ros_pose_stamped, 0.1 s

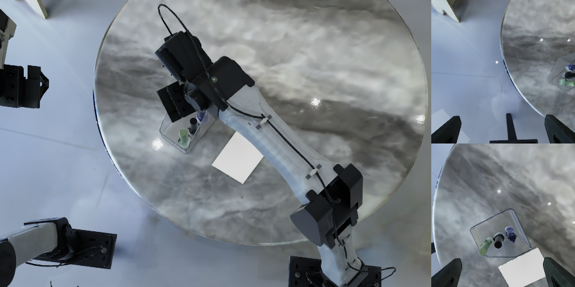R 340 56 203, 35 24 -90, 58 -81 1, 91. L 272 349 326, 48 -2 -88, -2 -100 0, 92. Camera 9 -34 957, 29 3 -96, 12 -99 0
right_pose: {position: {x: 0.3396, y: 0.0561, z: 0.2034}, orientation: {x: -0.929, y: -0.298, z: -0.209, w: 0.062}}
right_gripper: {position: 0.0909}
left_pose: {position: {x: 0.2715, y: 0.3494, z: 0.3262}, orientation: {x: 0.969, y: -0.011, z: 0.249, w: 0.005}}
left_gripper: {position: 0.0922}

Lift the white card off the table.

right_pose: {position: {x: 0.3201, y: 0.0328, z: 0.2072}, orientation: {x: -0.957, y: -0.183, z: -0.223, w: 0.014}}
right_gripper: {position: 0.0919}
left_pose: {position: {x: 0.2715, y: 0.3494, z: 0.3264}, orientation: {x: 0.968, y: -0.011, z: 0.249, w: 0.005}}
